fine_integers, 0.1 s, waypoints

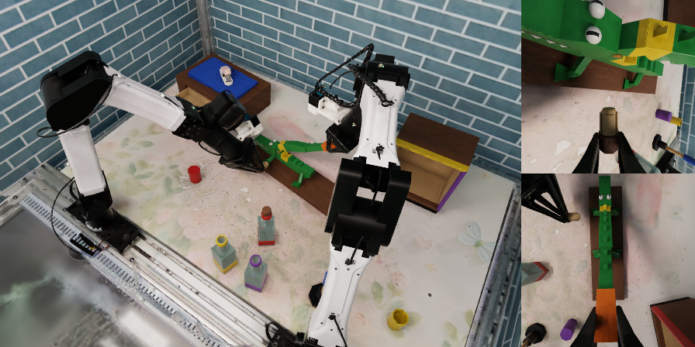R 399 -111 200, 6 38 -92, 99 -16 0, 18. L 330 53 74, 32 -60 -73, 2 -76 64, 19. Camera -164 -296 817, 51 35 -78, 57 -82 0
39868,-11128,20006,-21675,-18480,-4320,1806,32983,5349,7449,24167,1744,3932,1916

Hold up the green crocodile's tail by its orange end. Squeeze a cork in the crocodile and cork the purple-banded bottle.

39740,-10941,20347,-21528,-18378,-4363,1386,34896,2979,7904,22976,185,4648,632
